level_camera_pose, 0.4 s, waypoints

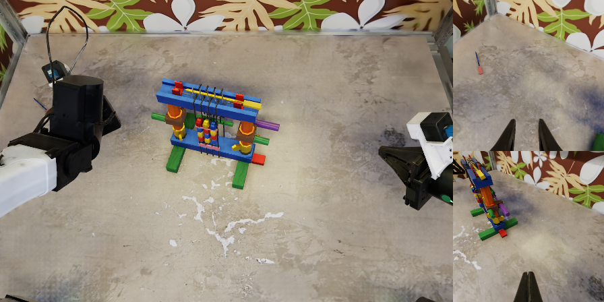R 262 534 281, -60 41 69, 76 0 65, 0. L -276 588 413, -24 59 77, 90 -16 41, 24. Camera 720, -1 88 48, 100 1 0
R566634320440541569576500565000 L431647353476559577590484541024

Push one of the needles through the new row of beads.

R565634320440541569576500565000 L402664367464587535568498574025
